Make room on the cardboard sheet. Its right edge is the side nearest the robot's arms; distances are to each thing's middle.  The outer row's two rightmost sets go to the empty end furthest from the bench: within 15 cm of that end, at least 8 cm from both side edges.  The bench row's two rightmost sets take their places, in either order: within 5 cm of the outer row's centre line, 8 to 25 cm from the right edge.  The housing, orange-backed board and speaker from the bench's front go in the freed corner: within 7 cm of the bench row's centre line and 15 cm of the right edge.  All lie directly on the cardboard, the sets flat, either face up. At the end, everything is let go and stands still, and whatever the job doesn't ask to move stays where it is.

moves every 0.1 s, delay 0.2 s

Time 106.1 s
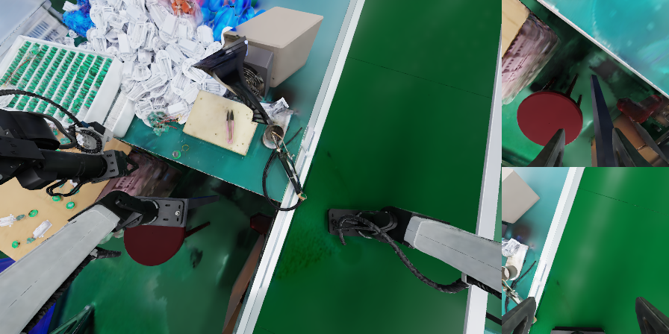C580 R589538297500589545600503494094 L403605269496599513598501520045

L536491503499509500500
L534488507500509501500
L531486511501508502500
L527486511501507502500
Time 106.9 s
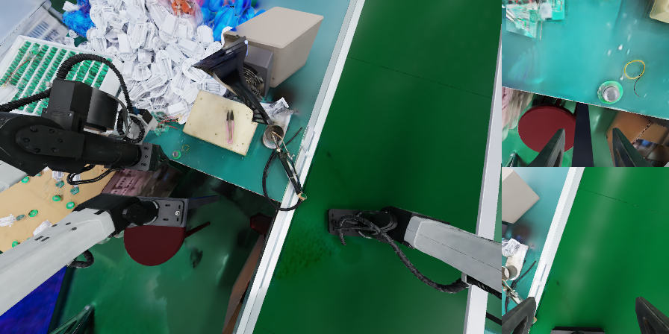C580 R589538297500589545600503494094 L428602274504599510599497486045

L508491507503502503500
L507492507503502502500
L505492507503501502500
L505492508503502502500
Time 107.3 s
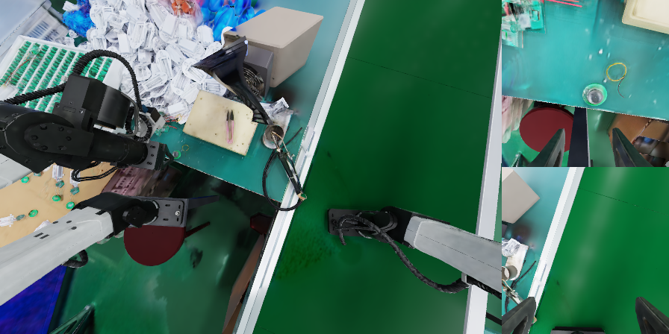C580 R589538297500589545600503494094 L432601275504599510598497481045

L505492508504502502500
L506492508504502502500
L503493507504501502500
L500494506504500502500
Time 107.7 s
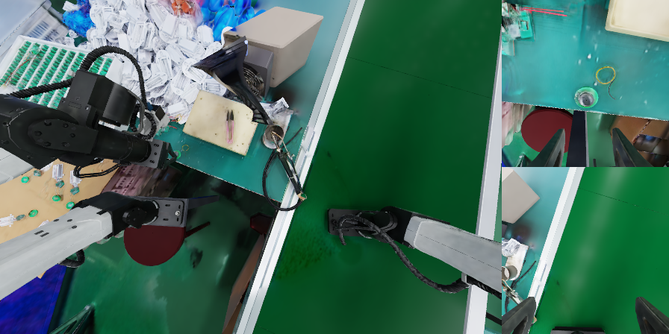C580 R589538297500589545600503494094 L434600276505599509597497478045

L498494505504499502500
L498494505504499502500
L498494505504499502500
L498494505504499502500
L498495505503499502500
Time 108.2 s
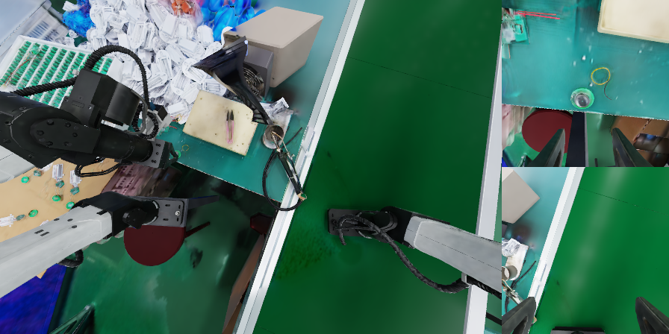C580 R589538297500589545600503494094 L435600276505599509597497476045

L499495504503499501500
L499497502
hold
hold
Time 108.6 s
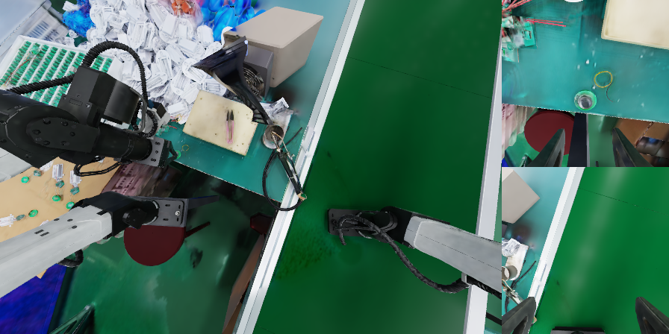C580 R589538297500589545600503494094 L435599277503599511597500477045

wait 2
L501510502
L501517505
L501522506
L500522503
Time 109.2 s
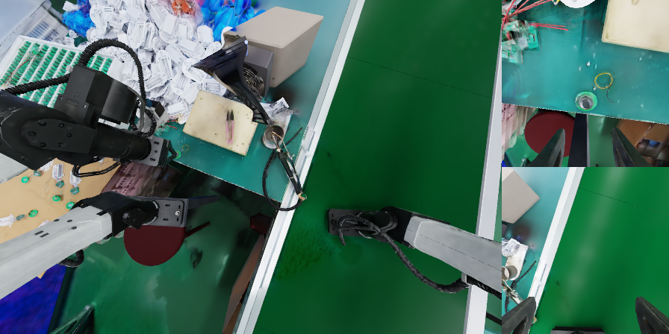C580 R589538297500589545600503494094 L435598278503599513597500477045

L500520502
L500518502
L499518501
L499518499
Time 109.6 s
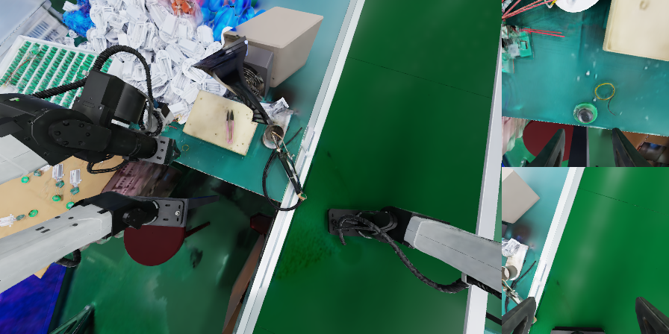C580 R589538297500589545600503494094 L436603280503599513597500477045

L499518499
L499518499
L499518499
L498514498
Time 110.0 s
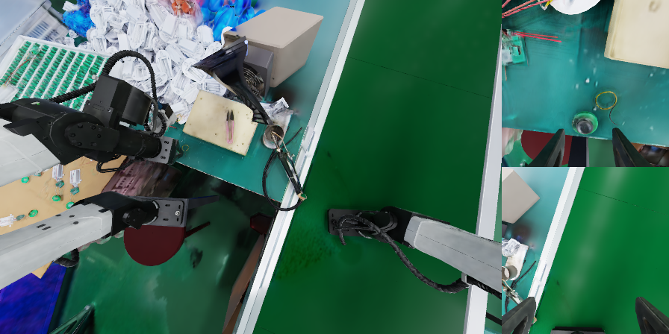C580 R589538297500589545600503494094 L436606281503599513597500477045

L498512497
L498510496
L497509495
L497509494
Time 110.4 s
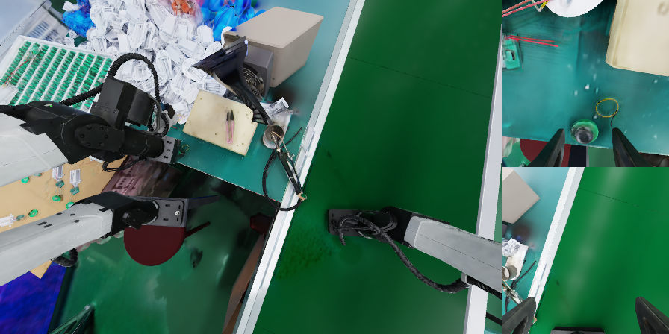C580 R589538297500589545600503494094 L436607282503599514597500477045

L497510494497500501500
L497508494
L498505497
hold
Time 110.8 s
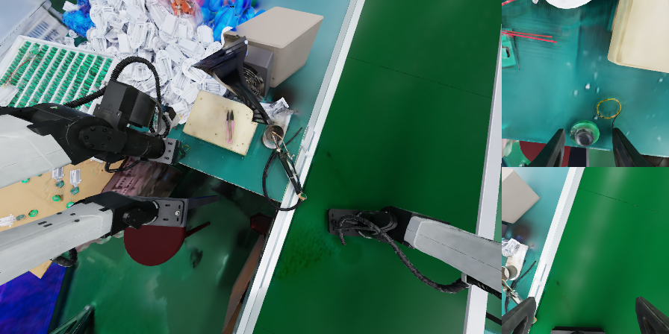C580 R589538297500589545600503494094 L436609281503599513597500477045

hold
hold
L500501500500500500460
L500501500500500500460
L500501499500500500473
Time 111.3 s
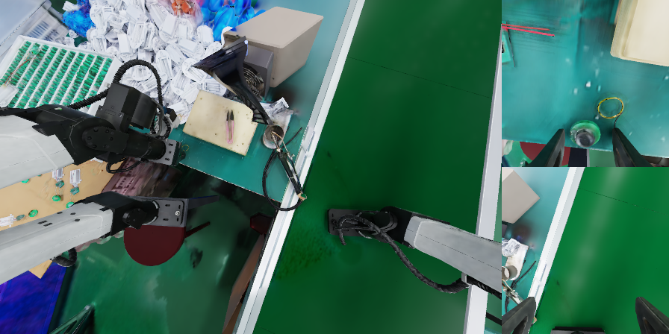C580 R589538297500589545600503494094 L436609280503599512597500477036

L500501499500500500473
L500501499500500500473
L500491499
L499481498
L499469498
L500457500
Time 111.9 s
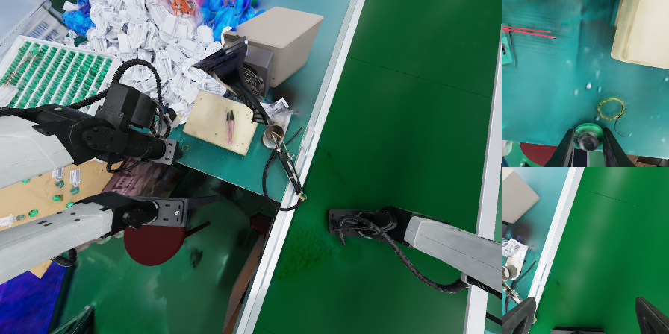C580 R589538297500589545600503494094 L436609280503599512597500478027

L501463501
L499476497
L498489492497500501490
L498492494
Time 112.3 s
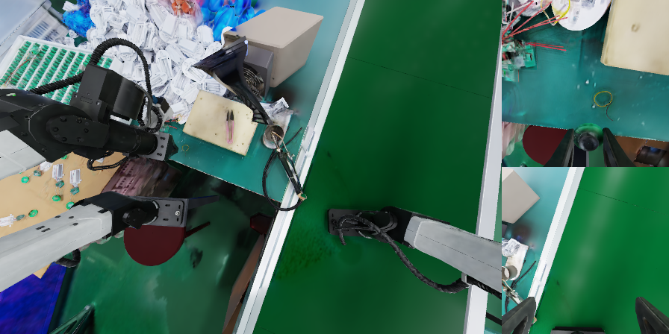C580 R589538297500589545600503494094 L436601282504599515597500478027

L499491498
L500491499
L501491501
L501493502
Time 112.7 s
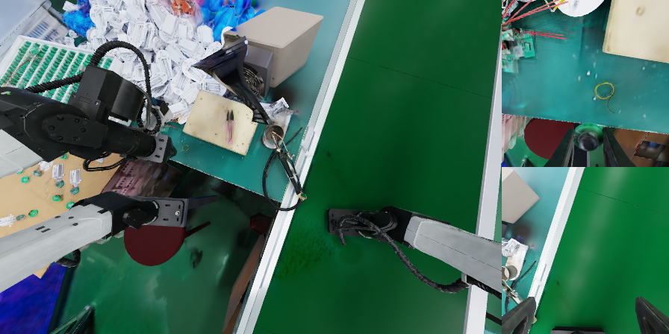C580 R589538297500589545600503494094 L435601280503599512597500478027

L501496501
hold
hold
hold
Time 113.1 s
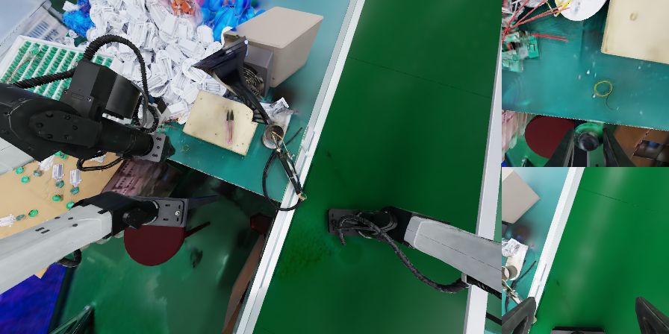C580 R589538297500589545600503494094 L435599280503599513597500478027

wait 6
L486500496501494500490
L472501490502488499490
L471502488501487500490
L467509478498487500490
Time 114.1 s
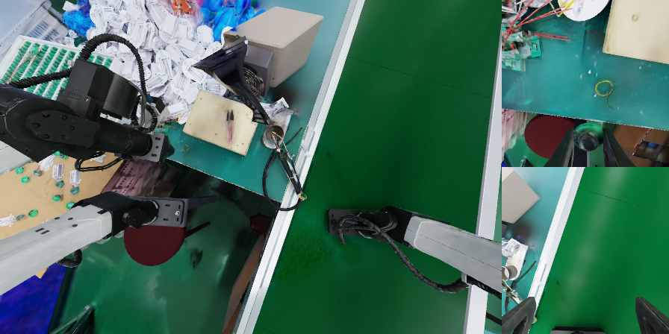C580 R589538297500589545600503494094 L434597281503599515598500481027

L466513473496488500490
L471513475496490500490
L473512476496491500490
L474512476496492499490
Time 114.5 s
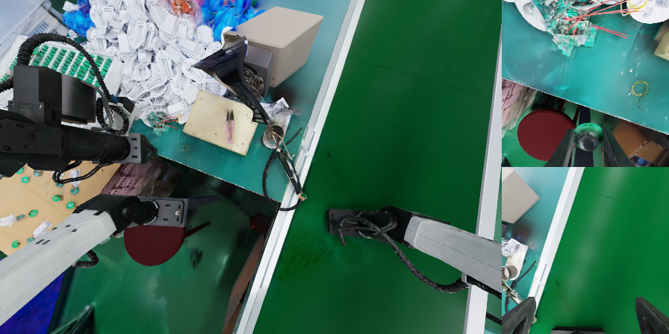C580 R589538297500589545600503494094 L422596278499598521600501501027

L469513477497491499490
L471513479499494498490
L472512486501497499490
L470512491503497499490
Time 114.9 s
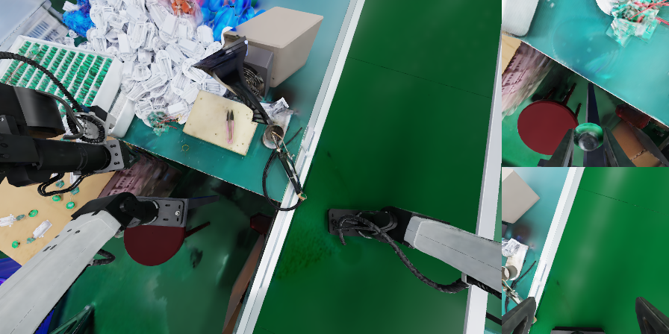C580 R589538297500589545600503494094 L409597273493597521598503518027

L476512492502496498490
L482514493502495497490
L488515492500494496490
L489516491499492494490
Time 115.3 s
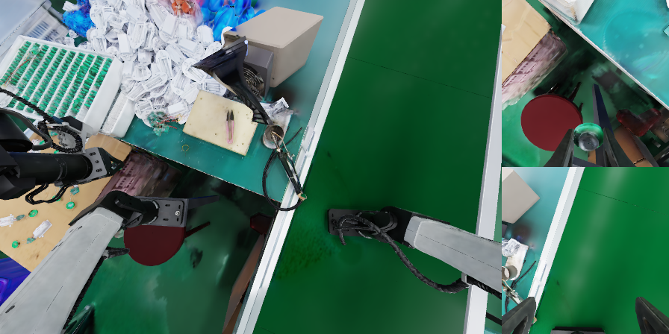C580 R589538297500589545600503494094 L398597268488597521595505531027

L480517493500489495490
L470518497502487497490
L464517501504487499490
L460516507506487502490
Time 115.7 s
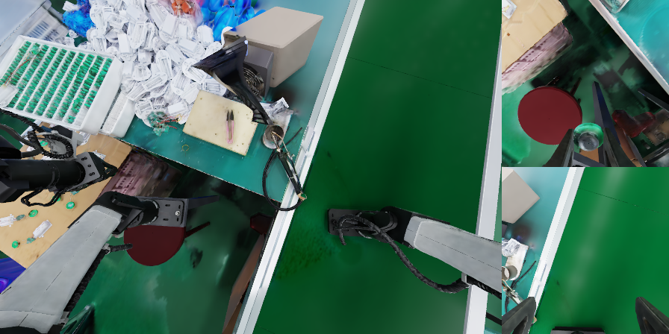C580 R589538297500589545600503494094 L392600264489598517590503544027

L456514511507487503490
L453512514507487505490
L450513517507485505490
L450514519507483506490
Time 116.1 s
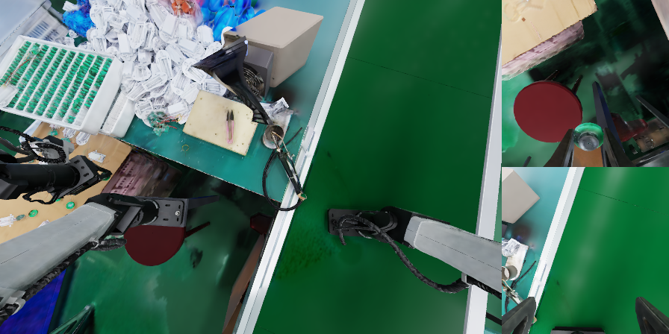C580 R589538297500589545600503494094 L381606262488598514582502558027

L456513517506484505490
L460519518503485502490
L463525518501486499490
L465531521499487497490
